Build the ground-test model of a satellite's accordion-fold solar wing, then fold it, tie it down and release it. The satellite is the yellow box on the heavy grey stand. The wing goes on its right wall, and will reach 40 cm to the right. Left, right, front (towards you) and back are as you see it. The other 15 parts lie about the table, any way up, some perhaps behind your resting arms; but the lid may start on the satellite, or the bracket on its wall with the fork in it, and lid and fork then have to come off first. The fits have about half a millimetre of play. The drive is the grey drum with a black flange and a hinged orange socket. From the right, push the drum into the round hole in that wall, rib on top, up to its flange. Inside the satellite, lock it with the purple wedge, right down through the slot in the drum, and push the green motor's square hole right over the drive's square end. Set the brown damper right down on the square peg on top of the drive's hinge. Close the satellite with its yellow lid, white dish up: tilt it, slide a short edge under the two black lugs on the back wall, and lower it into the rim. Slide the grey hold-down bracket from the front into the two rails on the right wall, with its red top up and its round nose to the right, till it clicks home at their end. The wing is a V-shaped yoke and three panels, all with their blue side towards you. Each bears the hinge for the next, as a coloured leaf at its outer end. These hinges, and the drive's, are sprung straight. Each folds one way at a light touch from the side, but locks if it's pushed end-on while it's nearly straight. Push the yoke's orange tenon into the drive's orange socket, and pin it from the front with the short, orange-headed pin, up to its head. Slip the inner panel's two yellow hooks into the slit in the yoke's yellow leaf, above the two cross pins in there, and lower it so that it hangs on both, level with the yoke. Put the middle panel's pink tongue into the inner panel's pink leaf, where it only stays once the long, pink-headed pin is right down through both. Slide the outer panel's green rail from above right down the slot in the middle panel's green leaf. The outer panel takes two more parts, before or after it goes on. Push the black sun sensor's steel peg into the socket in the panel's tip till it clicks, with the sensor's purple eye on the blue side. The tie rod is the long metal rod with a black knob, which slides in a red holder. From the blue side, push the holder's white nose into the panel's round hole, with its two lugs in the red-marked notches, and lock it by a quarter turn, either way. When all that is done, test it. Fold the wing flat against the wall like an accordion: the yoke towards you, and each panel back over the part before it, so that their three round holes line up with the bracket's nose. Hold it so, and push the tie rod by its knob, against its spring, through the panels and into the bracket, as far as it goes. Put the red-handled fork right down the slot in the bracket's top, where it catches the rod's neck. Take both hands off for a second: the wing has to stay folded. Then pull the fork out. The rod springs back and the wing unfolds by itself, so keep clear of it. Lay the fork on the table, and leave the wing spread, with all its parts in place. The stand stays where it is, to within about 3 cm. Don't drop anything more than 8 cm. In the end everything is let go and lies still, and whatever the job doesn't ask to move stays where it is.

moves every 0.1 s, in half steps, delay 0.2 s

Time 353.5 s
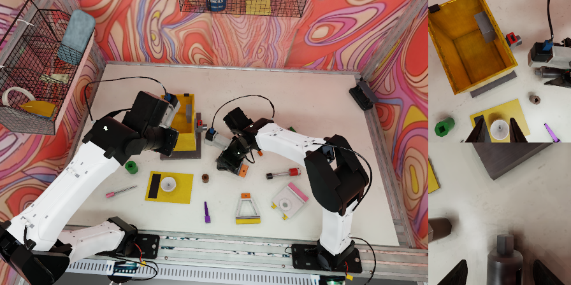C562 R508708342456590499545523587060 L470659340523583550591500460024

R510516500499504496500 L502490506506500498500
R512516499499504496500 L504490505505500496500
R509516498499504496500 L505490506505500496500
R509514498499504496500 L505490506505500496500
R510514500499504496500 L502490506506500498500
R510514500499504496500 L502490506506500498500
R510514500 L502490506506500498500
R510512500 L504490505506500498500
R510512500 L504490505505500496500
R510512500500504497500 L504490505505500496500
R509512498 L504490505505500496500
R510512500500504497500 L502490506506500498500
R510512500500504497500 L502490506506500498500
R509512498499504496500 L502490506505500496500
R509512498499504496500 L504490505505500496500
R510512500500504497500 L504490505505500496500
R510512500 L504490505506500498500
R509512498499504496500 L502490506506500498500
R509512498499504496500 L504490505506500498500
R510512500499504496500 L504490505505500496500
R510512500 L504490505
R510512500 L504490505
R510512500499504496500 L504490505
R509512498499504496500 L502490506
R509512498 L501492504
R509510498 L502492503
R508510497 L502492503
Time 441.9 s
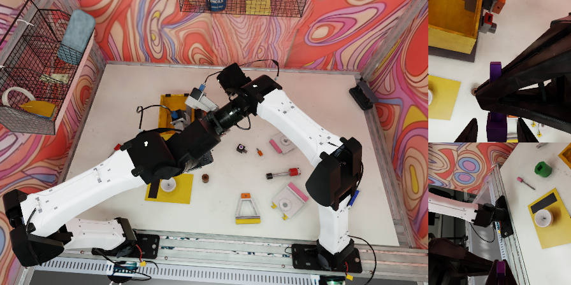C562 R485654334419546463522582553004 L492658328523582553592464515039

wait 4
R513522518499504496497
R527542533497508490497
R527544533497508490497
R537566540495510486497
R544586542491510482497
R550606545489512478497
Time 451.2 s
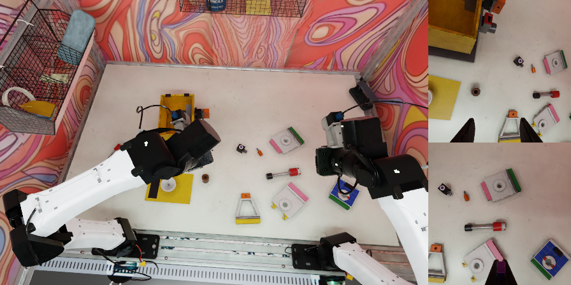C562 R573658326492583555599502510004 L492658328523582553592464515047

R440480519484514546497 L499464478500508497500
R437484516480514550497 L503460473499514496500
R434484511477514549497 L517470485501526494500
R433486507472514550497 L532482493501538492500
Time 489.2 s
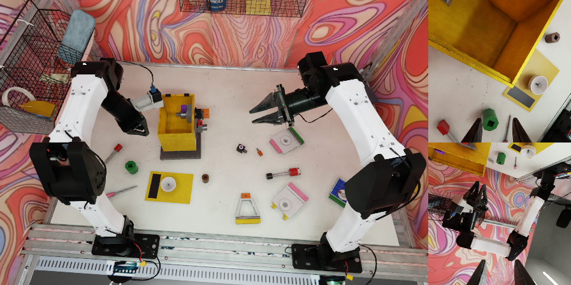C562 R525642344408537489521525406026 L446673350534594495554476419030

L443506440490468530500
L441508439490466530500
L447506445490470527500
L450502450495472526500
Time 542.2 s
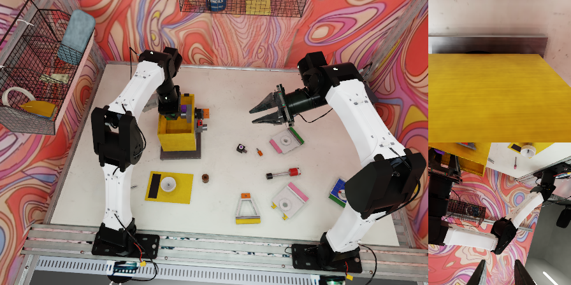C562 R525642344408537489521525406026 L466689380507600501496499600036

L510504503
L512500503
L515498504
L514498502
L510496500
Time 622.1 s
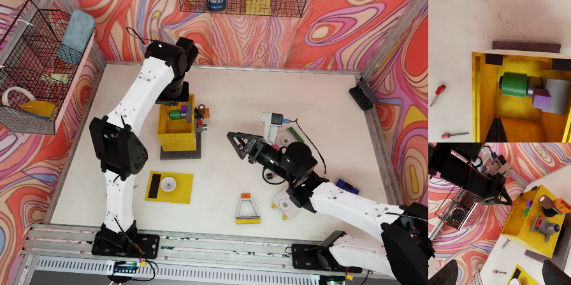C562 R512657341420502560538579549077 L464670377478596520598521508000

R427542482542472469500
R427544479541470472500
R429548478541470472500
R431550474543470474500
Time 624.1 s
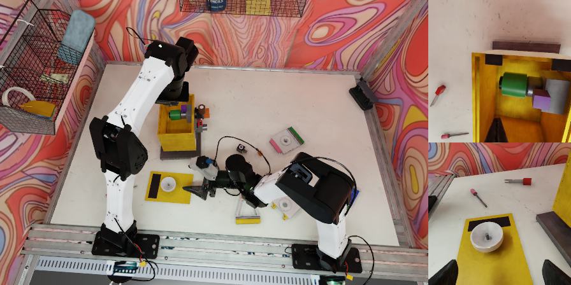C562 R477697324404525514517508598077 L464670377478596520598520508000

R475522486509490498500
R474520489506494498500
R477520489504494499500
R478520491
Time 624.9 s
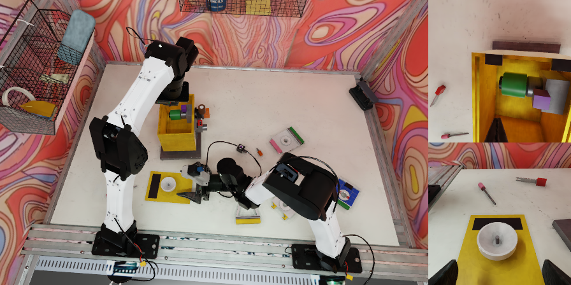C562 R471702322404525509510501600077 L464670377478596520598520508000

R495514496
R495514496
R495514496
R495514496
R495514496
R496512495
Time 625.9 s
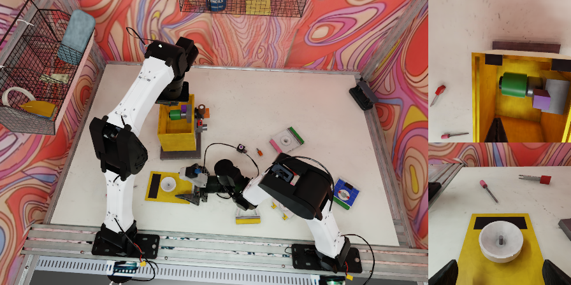C562 R470703321404526508509501600077 L464670377478596520598520508000

R487504502502500499500
R475508503
R467510502
R471516501
R481518501496500495500
R486518501495500494500
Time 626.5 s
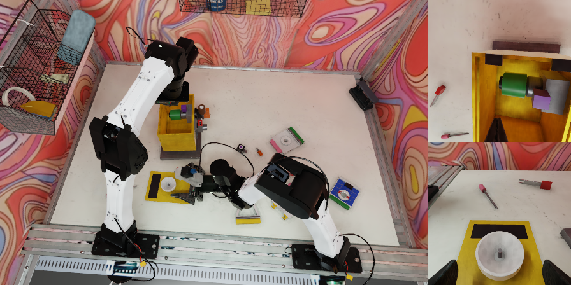C562 R465703322403524508508499600077 L464670377478596520598520508000

R488518501495502494500
R487516499495502494500
R489518498494500495500
R490520500494500495500
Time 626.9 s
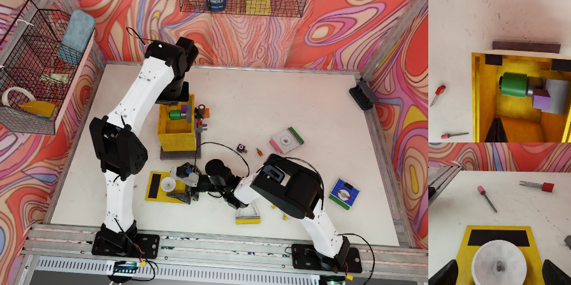C562 R462704322403524508508498600077 L464670377478596520598520508000

R491518502494500495500
R492518499494502495500
R495514496494502495500
R498514497494502495500
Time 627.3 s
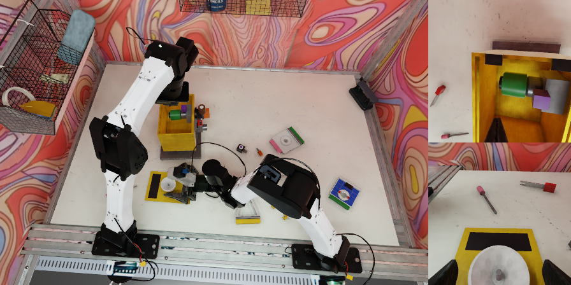C562 R460705322403524508508498600077 L464670377478596520598520508000

R502514499494500495500
R503514500494500495500
R503514500494500495500
R503514500494502495500
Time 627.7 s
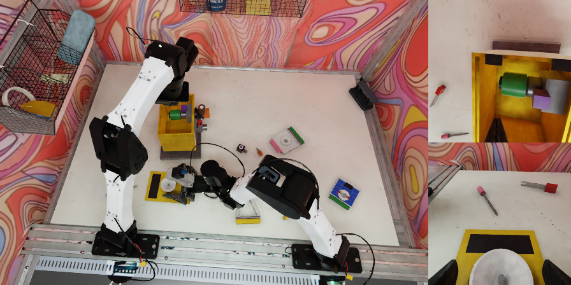C562 R459705322403524508508498600077 L464670377478596520598520508000

R504514502494502495500
R504512502494502495500
R503512500494500495500
R503512500494500495500
R503512500494500495500
R506512501494502495500
R506512501494502495500
R506512501495502496500
R504512499495502496500
R504512499495500496500
R504512499495500496500
R504512499495500496500
R506512501495502496500
R506510501495502496500
R506510501495502496500
R504510499495500496500
R504510499495500496500
R504510499495500496500
R504510499495502496500
R504510502495502496500
R504510502495502496500
R504508499495500496500
R503508500
R503508500
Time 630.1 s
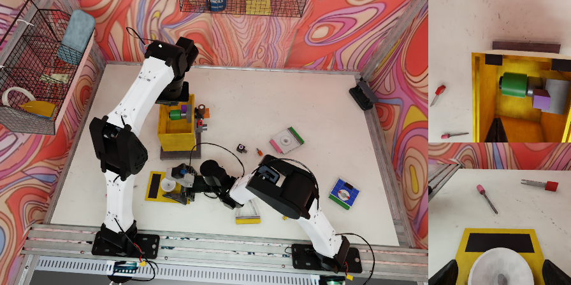C562 R459705322404525508508498600077 L464670377478596520598520508000

R504506502
R503506500
R503506500
R503506500
R504506502
R504506502
R503504500
R502504499
R502504499
R503504500
R503504500
hold
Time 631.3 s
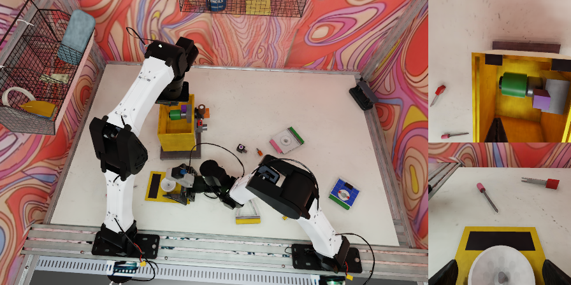C562 R459706322404526508508499600077 L464670377478596520598520508000

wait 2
R502502499499500498460
R502502499499500498460
R500500500500500500460
R500500500500500500460
R500500500500500500460
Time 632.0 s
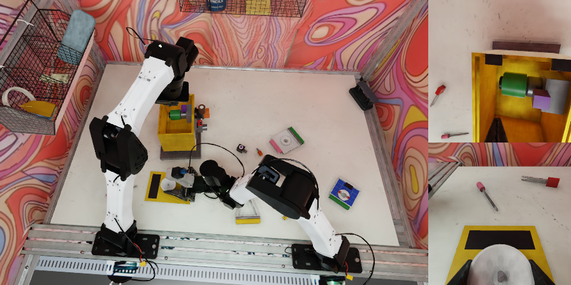C562 R459706322404526508509500600049 L464670377478596520598520508000

R500500500500500500460
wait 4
R503500500 L475486496500500497500
R504500502 L451472491502498496500
L433458480504498492500
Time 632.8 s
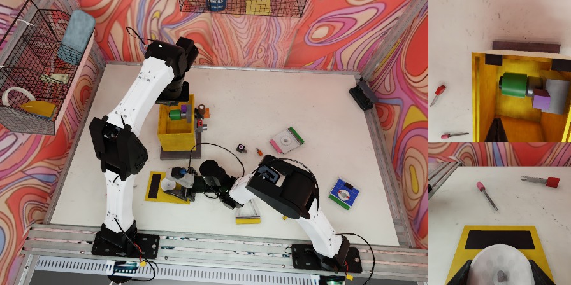C562 R459706322404526508509500600049 L464670377478596520598521508000

L421448477504496489500
L429452475503496488500
L439460471505500486500
L442472461504502485500
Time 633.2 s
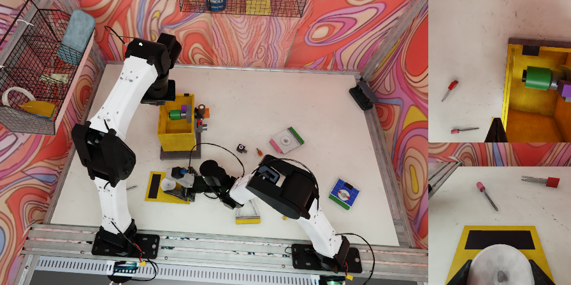C562 R459706322404526508509500600049 L454664374480596521598518511000

L445474459504502485500
L446470460511500484500
L448472459515502487500
L451478457515502487500
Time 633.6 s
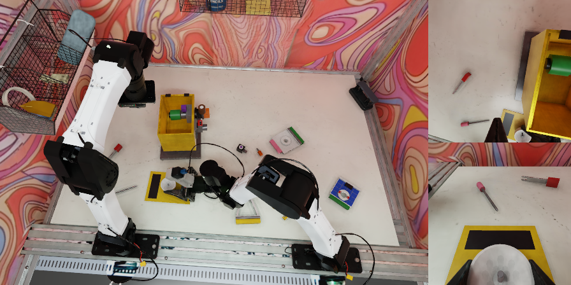C562 R459706322404526508509500600049 L443658366484596523598513514000

R502490499 L451480457518502487500
R502478499 L454482457521502487500
R502470499 L458488456520504490500
R498450504501502502490 L463490453523504491500
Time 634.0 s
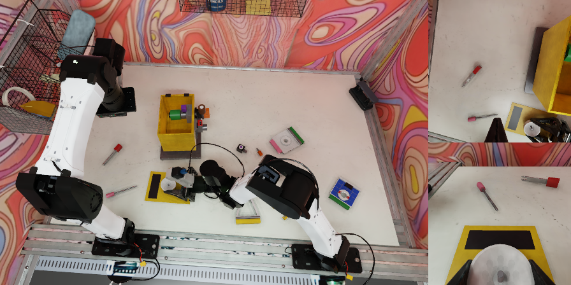C562 R460706322404526508508500600049 L433654356488595529598507517000

R494432512502504503490 L464496452525504494500
R491424514505506506490 L469498458522504493500
R482400526508508511490 L476500468522506496500
R472382536512512516490 L483502477522506496500
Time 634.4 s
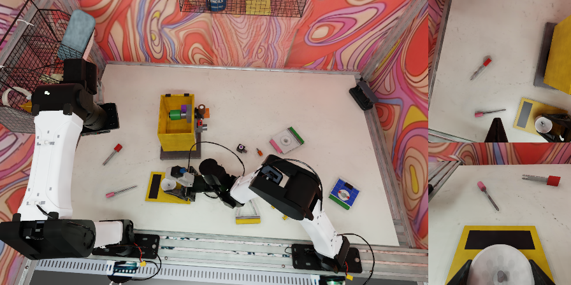C562 R460705322405529508508501600049 L425654344489592537598503520000

R465368543514514519490 L486510478520506497500
R463356547518516524490 L488508484519506499500
R466354545516516525490 L491504492519506499500
R468356544515516524490 L494504495517506500500
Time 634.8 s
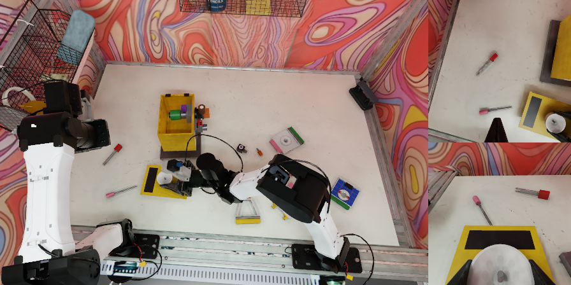C562 R457696325404526511512499599049 L421655336489589544598501521000

R475378533513514521490 L495502504513506498500
R478374531513514521490 L496502505512506499500
R483366530514516522490 L496502508512504499500
R482352533515516524490 L497506502512504499500
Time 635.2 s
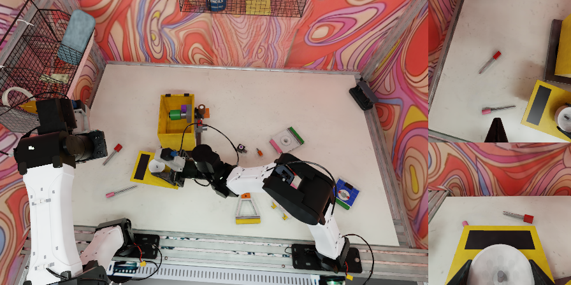C562 R453684330403519517517496599049 L420657331489586549598501521000

R485362526515514524490 L498502507512504499500
R489354526515514527490 L499500508512504499500
R491354524513516525490 L498500511512504499500
R493344528515516527490 L497502510512504499500
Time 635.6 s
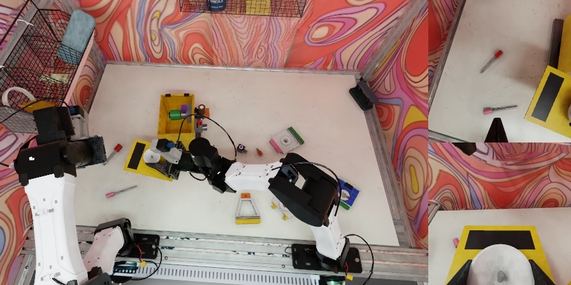C562 R451674334404514523522493597049 L419658329488585551598501521000

R494356522513514525490 L498500511510504500500
R500348520515514527490 L499496516509504498500
R503348518512516526490 L500494520508504497500
R507338520513516528490 L500494520508504497500
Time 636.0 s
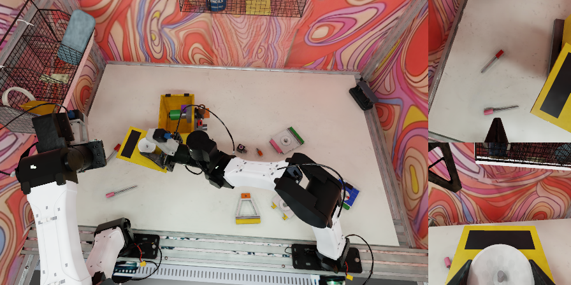C562 R449663338404507528528492596049 L419659327488584553598501521000

R508356514511514524490 L499494518506504498500
R509376508511510522490 L500494517506504498500
R512374506511512522490 L500494517506502498500
R514360509511514524490 L500494517506502498500
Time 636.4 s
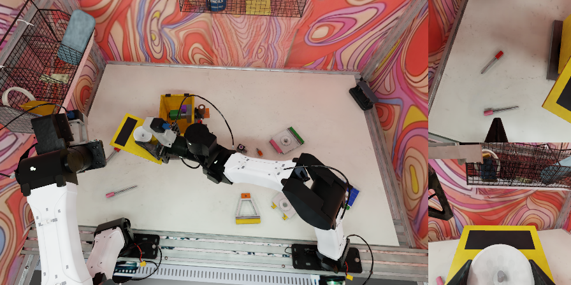C562 R449652341406501533533491594049 L419659327488583554598501520000

R517336510513516528490 L500494517506502498500
R516344505513514528490 L500494517506502498500
R518364501512510526490 L500494517506502498500
R522366499511510524490 L500494517506502498500
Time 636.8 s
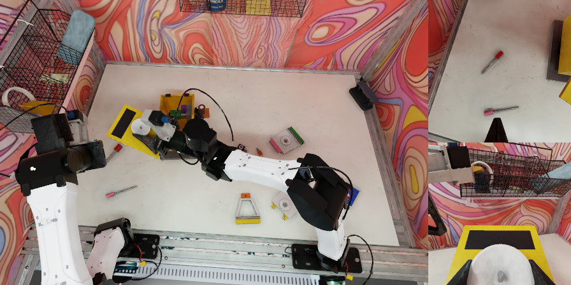C562 R449645343407497537537490592049 L419659327488583554598501520000

R524358499511512524490 L500494517506502498500
R528334501511516529490 L502494516506502498500
R530344497511514529490 L499496513
R528364494512510526490 L499500508
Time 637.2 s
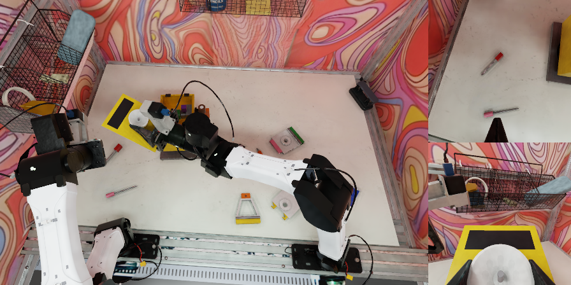C562 R450637344409493540540491591049 L419658328488582556598501520000

R531368492511510524490 L499500506
R532358493509512526490 L501502504
R541336495510516530490
R538348492509514528490
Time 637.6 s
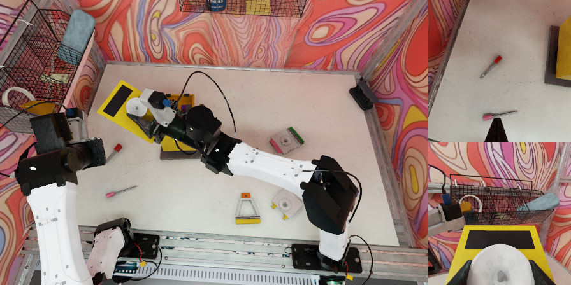C562 R451627345411487543544491589049 L419658329488581557598500519000

R538368487509510526490
R528398504497516520490
R518418524483524515490
R510450540472530509490
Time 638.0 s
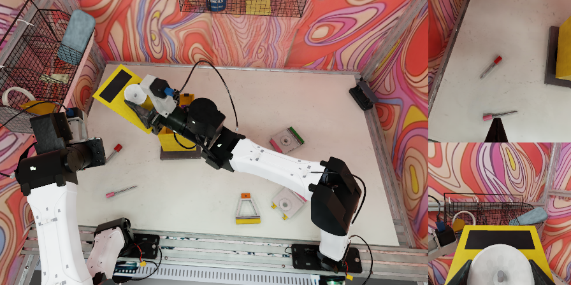C562 R453616347414481547549492587049 L419658329488581557598500519000

R500490550465534503490
R494520539470526497490
R489558543467528489490
R492566543463530487490
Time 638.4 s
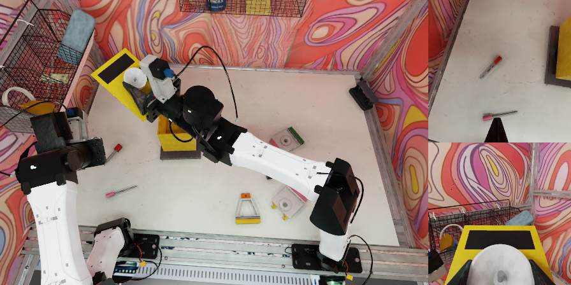C562 R454609352421483559559503581049 L419658330489581557598500519000

R498556544463534490490
R505550544464538492490
R514552539467542489490
R518558539469544488490
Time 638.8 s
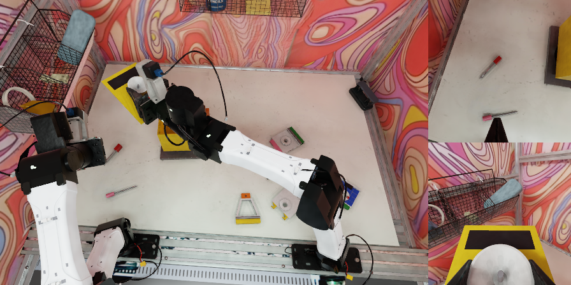C562 R452624360429503570570511571049 L419658330489581557598500519000

R527564533469546485490
R531566529473548483490
R542562524477550482490
R549558519480552480490
